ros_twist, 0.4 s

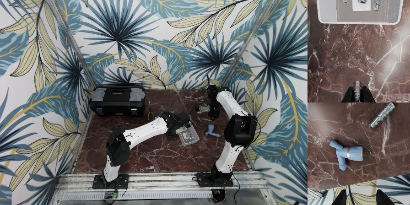R 355 -357 142, -9 -25 -96, 94 -35 0, 38. L 227 -53 148, 18 -14 -97, -95 -29 -13, 14. Camera -91 64 896, 61 -2 -79, -2 -100 1

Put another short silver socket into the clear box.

right_twist: {linear: {x: 0.000, y: 0.000, z: 0.000}, angular: {x: 0.00, y: 0.00, z: 0.00}}
right_gripper: {position: 0.038}
left_twist: {linear: {x: 0.067, y: -0.097, z: -0.015}, angular: {x: -0.10, y: -0.10, z: 0.01}}
left_gripper: {position: 0.000}
